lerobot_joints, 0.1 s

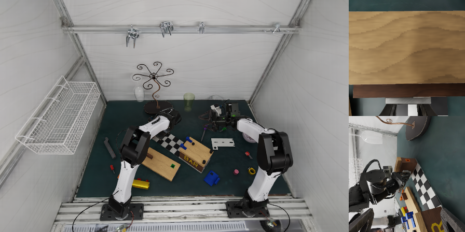R joints 7 106 73 -15 -59 37, 427 -123 168, 25 89 -39, 6 -41 -91, 94. L joints -31 127 99 -57 -29 -80, 422 147 49, 31 38 -87, 77 -63 0, 26. Camera -135 66 887, 64 -2 -76, -2 -100 1
{"right_j1.pos": 7.2, "right_j2.pos": 106.1, "right_j3.pos": 73.1, "right_j4.pos": -14.6, "right_j5.pos": -58.7, "right_j6.pos": 36.8, "right_grip.pos": 99, "left_j1.pos": -30.6, "left_j2.pos": 126.6, "left_j3.pos": 99.4, "left_j4.pos": -57.0, "left_j5.pos": -29.1, "left_j6.pos": -80.3, "left_grip.pos": 27}

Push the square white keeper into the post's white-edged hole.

{"right_j1.pos": 7.2, "right_j2.pos": 106.1, "right_j3.pos": 73.1, "right_j4.pos": -14.6, "right_j5.pos": -58.7, "right_j6.pos": 36.8, "right_grip.pos": 100, "left_j1.pos": -30.0, "left_j2.pos": 127.8, "left_j3.pos": 103.0, "left_j4.pos": -60.7, "left_j5.pos": -27.0, "left_j6.pos": -82.0, "left_grip.pos": 0}
